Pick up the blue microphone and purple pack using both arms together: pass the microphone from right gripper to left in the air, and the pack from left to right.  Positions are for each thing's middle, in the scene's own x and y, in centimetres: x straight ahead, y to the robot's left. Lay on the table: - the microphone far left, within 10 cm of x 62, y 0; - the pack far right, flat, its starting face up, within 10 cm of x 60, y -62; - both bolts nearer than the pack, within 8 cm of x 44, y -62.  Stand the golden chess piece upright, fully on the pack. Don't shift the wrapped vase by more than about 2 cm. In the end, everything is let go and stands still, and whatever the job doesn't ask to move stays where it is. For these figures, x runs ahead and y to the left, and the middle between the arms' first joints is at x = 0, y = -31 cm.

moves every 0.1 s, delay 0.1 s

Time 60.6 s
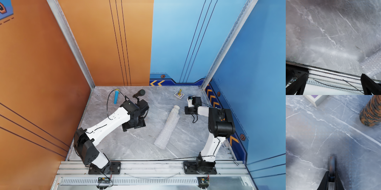C549 R598725398501585553600500498012 L484681336498600508596500526092

R501498501
R501498501
R501498501
R501498501
R501498501
R501498501
R501498501
R501498501
R501498501
R501498501
R501498501
R501498501
R501498501
R501498501
R501499501501500500523
R501499501501500500523
R505486495499505499519
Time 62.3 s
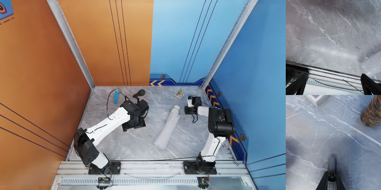C549 R597725398500585553600500498024 L484681336498600508596500526092

R510473490497510499500
R520458477499522498500
R529446467504532497500
R536459451503541497500
R539484436500546497500
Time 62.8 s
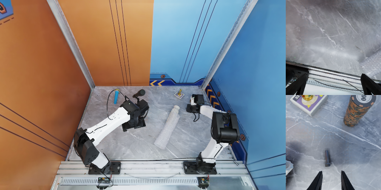C549 R601712394510583555598500482034 L484681336498600508596500526092

R540505428496549498500
R541510426495550497500
R543503429497550496500
R544497431499551495500
R543497430500551495500
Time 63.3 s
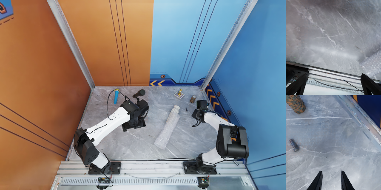C549 R613709372537584540575498434034 L484681336498600508596500526092

R541499429499550494500
R539500427498549494500
R538499427498549494500
R538498428498548494500
R537497428498548493500
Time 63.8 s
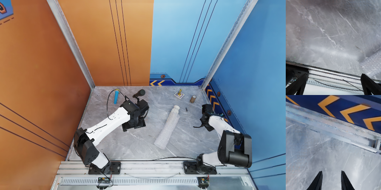C549 R627708351555583513527498404034 L484681336498600508596500526092

R534497430498546493500
R532497432498545493500
R528499435498543493500
R526501438497541494500
R522504442496538494500
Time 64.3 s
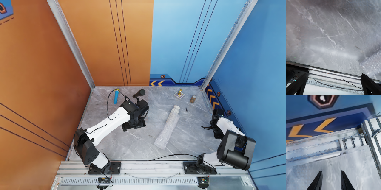C549 R640708329556581483470500404034 L484681336498600508596500526092

R519507444496535495500
R516507447496533495500
R514507448495532495500
R511509448494531496500
R510510448493530497500
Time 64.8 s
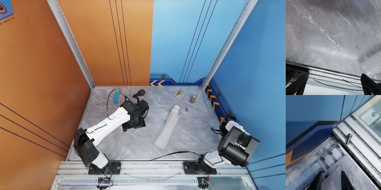C549 R648712312544581461432502427034 L484681336498600508596500526092

R508507453493526498500
R507505459493522498500
R504500473494513498500
R501497482494507498500
R499495488494503498500
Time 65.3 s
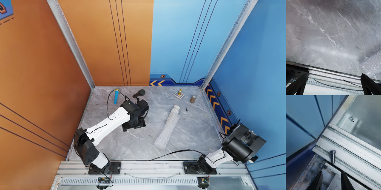C549 R651716299530581449413501450034 L484681336498600508596500526092

R499495490493502498500
R499495490493501499500
R498496489493501499500
R497496490494501500500
R497497492495501500500
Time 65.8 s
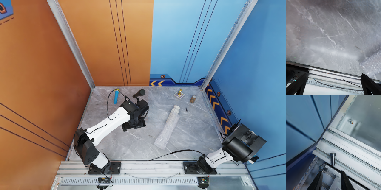C549 R652716298531579447412501452034 L484681336498600508596500526092

R497499494497500501500
R498500497
R498501498
R498501499
R498501499
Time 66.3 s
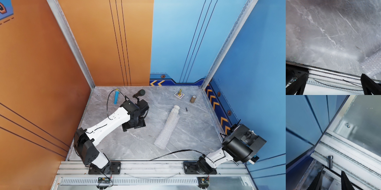C549 R652715297530577444412500452034 L484681336498600508596500526092

R499501500
R499501500
R499501500
R499501500
R499501500
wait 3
R509504497501498499500
R518507493501496498500
R521509488502497498500
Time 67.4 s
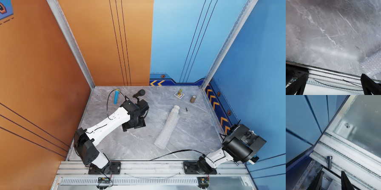C549 R652716296530577444413498451034 L484681336498600508596500526092

R521510487502499497500
R516511493501499497500
R511513498501498497500
R508515502501498498500
R507514502
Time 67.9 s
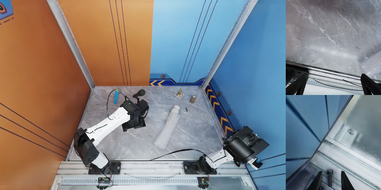C549 R655720290530578444413498451034 L484681336498600508596500526092

R506514503
R504514502500500499500
R504510501
R505506502
R505502502
